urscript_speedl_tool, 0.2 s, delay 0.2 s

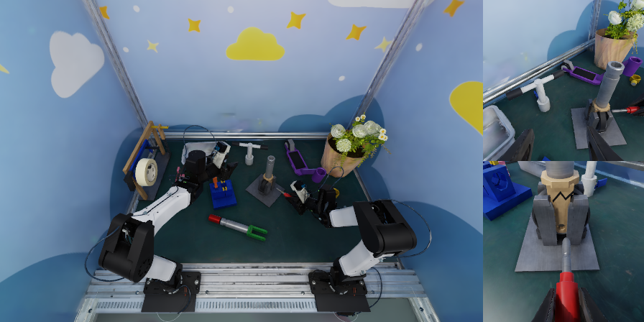R 226 811 478, -65 45 61, 68 0 73, 20. L -40 624 538, 66 25 70, 73 1 -69, 54. Camera 870, 0 76 65, 100 0 0

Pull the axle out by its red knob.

speedl(in_tool([-0.097, 0.052, -0.037, -0.19, -0.14, 0.13]), a=5) # right
rq_move(214) # right
speedl(in_tool([-0.055, 0.118, 0.067, 0.00, 0.25, 0.00]), a=5) # left
rq_move(94) # left
